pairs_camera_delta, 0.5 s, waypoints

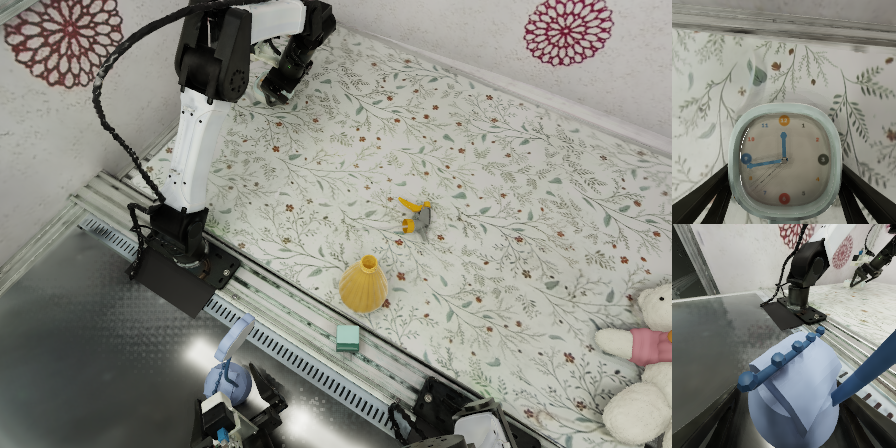R -178 273 601, -52 -62 58, 84 -50 22, 93. L -139 -339 912, -41 22 88, 42 -81 40, 93. Camera 694, 0 -44 -90

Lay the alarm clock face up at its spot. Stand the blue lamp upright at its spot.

R: rotation rx=+0.0 ry=+0.1 rz=+0.1 grip=-38 | L: position x=+0 y=+0 z=+0 rotation rx=+0.1 ry=+0.0 rz=+0.1 grip=-8
